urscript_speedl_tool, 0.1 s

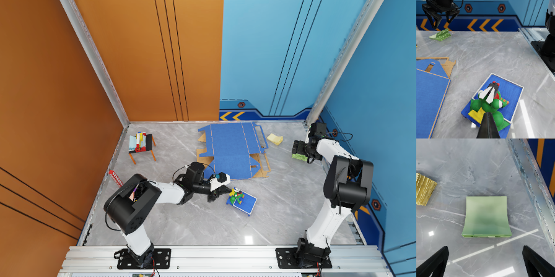R 480 802 591, 17 87 47, 94 0 -34, 90. L 81 782 372, 94 34 1, 1 0 -100, 0. Camera 875, -1 76 65, 100 1 0

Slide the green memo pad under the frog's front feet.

speedl(in_tool([-0.014, -0.005, 0.050, 0.00, 0.00, 0.00]), a=5) # right
rq_move(7) # right
speedl(in_tool([0.000, 0.000, 0.000, 0.00, 0.00, 0.00]), a=5) # left
rq_move(255) # left
